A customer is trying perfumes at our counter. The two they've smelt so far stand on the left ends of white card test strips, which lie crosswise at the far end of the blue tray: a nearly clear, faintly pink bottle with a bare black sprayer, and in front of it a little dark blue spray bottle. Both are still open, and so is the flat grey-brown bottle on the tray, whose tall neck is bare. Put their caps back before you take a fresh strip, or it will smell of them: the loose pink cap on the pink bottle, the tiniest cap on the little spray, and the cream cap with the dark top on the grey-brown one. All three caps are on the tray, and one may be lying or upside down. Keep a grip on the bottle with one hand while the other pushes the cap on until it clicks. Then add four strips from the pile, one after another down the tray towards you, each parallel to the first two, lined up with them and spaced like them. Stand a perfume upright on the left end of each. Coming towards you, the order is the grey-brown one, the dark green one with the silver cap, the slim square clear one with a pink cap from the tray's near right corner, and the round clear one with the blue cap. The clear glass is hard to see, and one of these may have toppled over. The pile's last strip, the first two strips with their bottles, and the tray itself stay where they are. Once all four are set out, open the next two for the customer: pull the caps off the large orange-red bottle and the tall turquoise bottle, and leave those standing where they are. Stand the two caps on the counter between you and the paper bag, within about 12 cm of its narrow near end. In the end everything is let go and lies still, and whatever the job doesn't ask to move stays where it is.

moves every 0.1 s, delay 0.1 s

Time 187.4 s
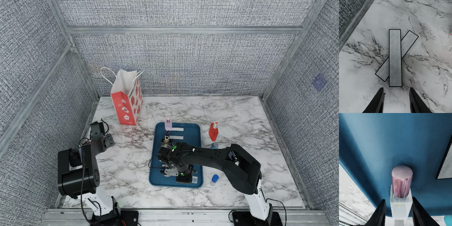C551 R523722321522597495517501599036 L409717372474582551589500546037

R497506505
R497503505
R498503504
R499502503
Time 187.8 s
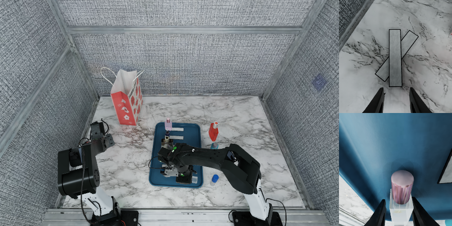C551 R523723321521598496517501599036 L409717372474582551589500546037

R500502502
R500500502501500501464
R500500501500500501464
R500500501500500500476
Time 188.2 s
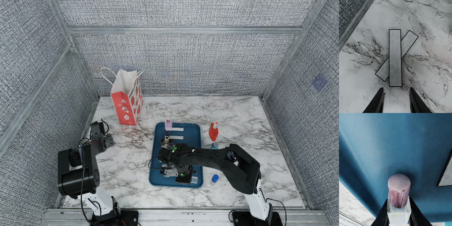C551 R522724321520598496517500599025 L409717372474582551589500546037

R500500501500500500476
R500500501500500500476
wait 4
R500489501501500501490
R499478501
R496465501501502505490
R493452500500504508490
R485447505502507516490
R479447508504509521490
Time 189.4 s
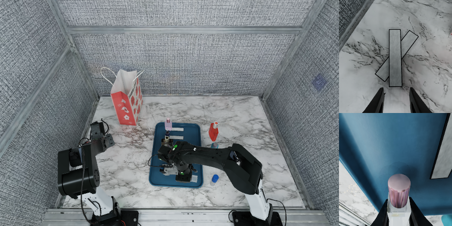C551 R521718322517598496517500598025 L409717372474582551589500546037

R477453509506511524490
R474458510507512527490
R472464509508513528490
R472468509508513529490
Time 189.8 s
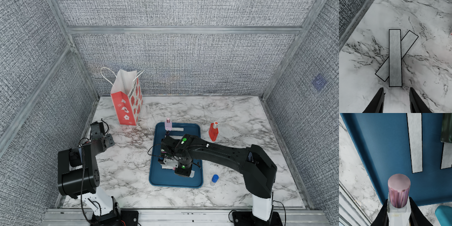C551 R516707325497600501525500597025 L409717372474582551589500546037

R469473507509513530490
R466474506510513531490
R466475506512513532490
R465474507514513532490
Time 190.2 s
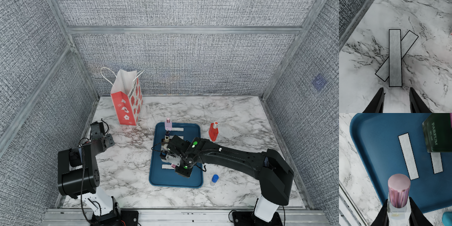C551 R513705326477597510536499593025 L409717372474582551589500546037

R464473507515513533490
R464471508515514533490
R464469511516514534490
R465467511517515535490
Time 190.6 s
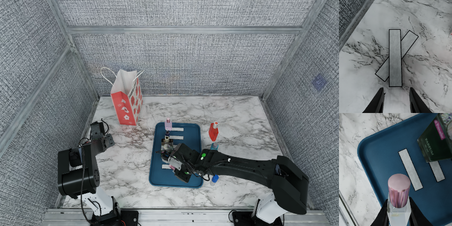C551 R508706325459589522546499589025 L409717372474582551589500546037

R465465512518515535490
R466463512518515536490
R466464514519515535490
R468467515519515535490
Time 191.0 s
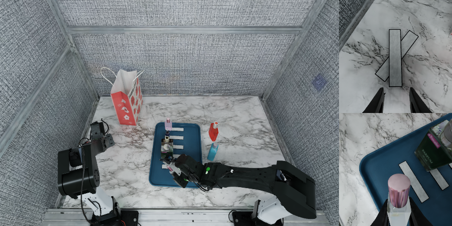C551 R504708325446576538555497583025 L409717372474582551589500546037

R470464518519515535490
R471464521519514535490
R474462526520514534490
R476459529522513534490
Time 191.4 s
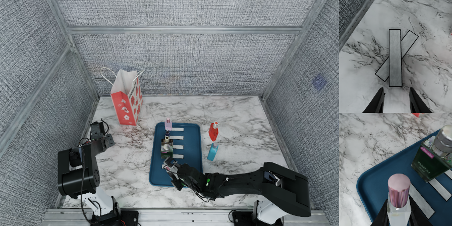C551 R499709328438557554564496577025 L409717372474582551589500546037

R478454534523514535490
R480450537524514535490
R482459532521511530490
R486468527517509525490
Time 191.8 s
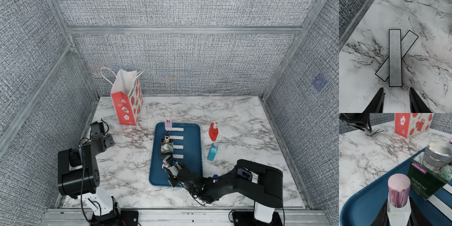C551 R495710336436536568572496570025 L409717372474582551589500546037

R489475519512506520490
R490477513509504517490
R491474508507503515490
R492478506506502513490
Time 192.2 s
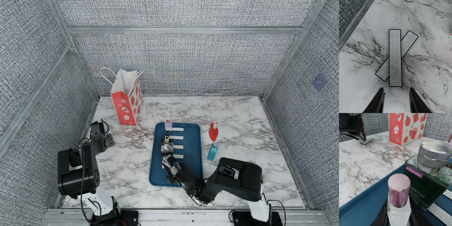C551 R493712340437526573575497566025 L409717372474582551589500546037

R493482505505502511490
R493486504504501509490
R494488503503501508490
R495491502502501506490
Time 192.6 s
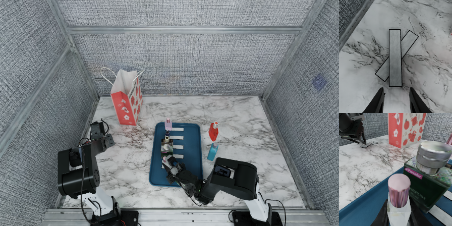C551 R493712341436522574576498566025 L409717372474582551589500546037

R496492502502501505490
R497494501501501504490
R498497500500501503490
R498499499500500502490
